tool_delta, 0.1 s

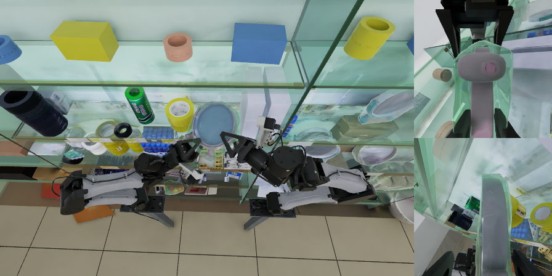R 59 498 308, -68 5 73, 47 79 39, 66. L -34 556 320, 80 -55 23, 44 81 39, 28. Camera 971, -2 86 52, 100 2 0

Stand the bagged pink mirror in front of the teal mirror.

R490495517502497497501 L500500500500500500472
